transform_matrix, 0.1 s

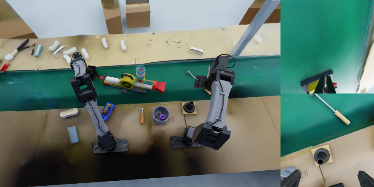R 236 -321 233, 34 -13 -93, -35 -94 1, 92. L 501 337 25, 28 -35 -90, 88 -27 38, 3. Camera -193 49 982, 48 -1 -88, -6 -100 -2
right matrix: 0.873 -0.346 0.343 0.236 -0.320 -0.938 -0.132 -0.321 0.367 0.006 -0.930 0.233; gripper: 0.092
left matrix: 0.376 0.883 0.281 0.501 0.898 -0.272 -0.346 0.337 -0.229 0.383 -0.895 0.025; gripper: 0.003

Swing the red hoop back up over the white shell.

left matrix: 0.364 0.891 0.270 0.498 0.899 -0.261 -0.352 0.338 -0.243 0.371 -0.896 0.010
